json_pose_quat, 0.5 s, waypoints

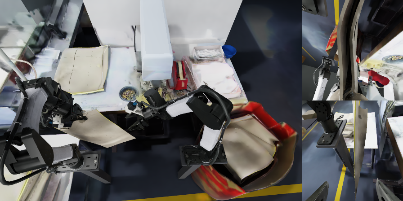R 166 55 83, -22 89 -41, 97 16 -18, 69. L 160 245 175, -5 -58 -81, 95 21 -21, 8. Camera -193 -36 878, 52 -3 -85, -5 -100 0
{"right": {"position": [0.166, 0.055, 0.083], "rotation": [0.460, -0.580, -0.605, -0.291], "gripper": 0.069}, "left": {"position": [0.160, 0.245, 0.175], "rotation": [0.163, 0.572, 0.761, -0.258], "gripper": 0.008}}

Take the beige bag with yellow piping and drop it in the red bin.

{"right": {"position": [0.173, 0.062, 0.089], "rotation": [0.456, -0.582, -0.602, -0.300]}, "left": {"gripper": 0.000}}
